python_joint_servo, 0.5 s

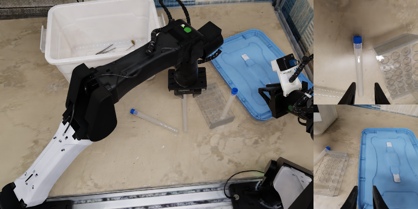R joints -34 49 24 -23 -43 -37, 252 -338 118, 78 28 -56, 34 -94 0, 24. L joints -55 147 145 -79 2 -49, 289 -132 66, 3 -14 -99, -13 -98 14, 29. Camera -119 -1 714, 51 -5 -86, -9 -100 0
right.servo_j([-0.597, 0.853, 0.423, -0.404, -0.749, -0.650])
right.gripper.move(0.024)
left.servo_j([-0.961, 2.566, 2.527, -1.376, 0.038, -0.850])
left.gripper.move(0.029)

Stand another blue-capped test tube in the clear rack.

left.servo_j([-0.963, 2.556, 2.499, -1.409, 0.029, -0.854])
left.gripper.move(0.030)
